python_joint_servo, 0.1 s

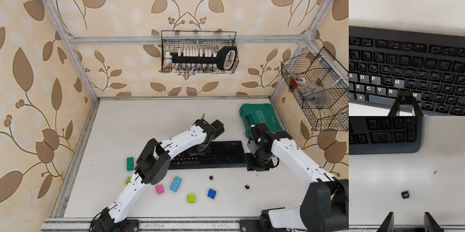R joints 6 80 57 -67 1 6, 220 -285 103, -1 0 -100, 0 -100 0, 36. L joints -51 139 124 -74 -14 -58, 330 -40 61, 19 13 -97, 13 -99 -10, 14. Camera -123 52 905, 63 1 -78, 0 -100 -1
right.servo_j([0.103, 1.391, 0.991, -1.175, 0.010, 0.109])
right.gripper.move(0.036)
left.servo_j([-0.887, 2.421, 2.167, -1.291, -0.238, -1.010])
left.gripper.move(0.014)

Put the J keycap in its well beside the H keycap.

left.servo_j([-0.904, 2.477, 2.182, -1.278, -0.274, -0.949])
left.gripper.move(0.000)
